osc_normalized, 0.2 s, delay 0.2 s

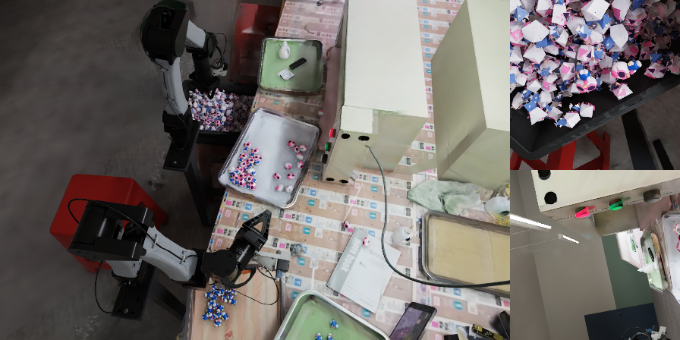R 326 -69 186, 42 91 -1, -18 7 -98, 44. L 24 483 -2, 0 -1 -100, 86 -50 0, 41. Camera 355 -402 974, -8 51 -86, 99 16 0

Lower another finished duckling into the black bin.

done
